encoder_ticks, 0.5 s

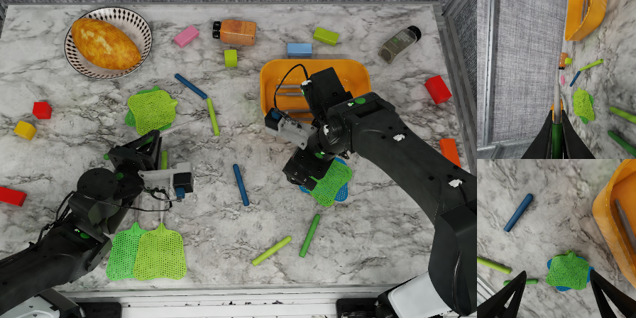R joints 22 97 67 -51 -10 -34, 296 -151 83, 8 21 -98, 84 -54 -5, 91. L joints -31 75 15 47 -8 76, 320 136 147, 90 -38 -22, -28 -10 -95, 12. Camera 6 -4 850, 36 -2 -93, -2 -100 2
2300,3147,2813,1463,1937,1665,91,1693,2899,2220,2580,1957,2914,12

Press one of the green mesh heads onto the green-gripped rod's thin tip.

2274,3172,2753,1581,1965,1710,92,1688,2889,2198,2570,2013,2930,0
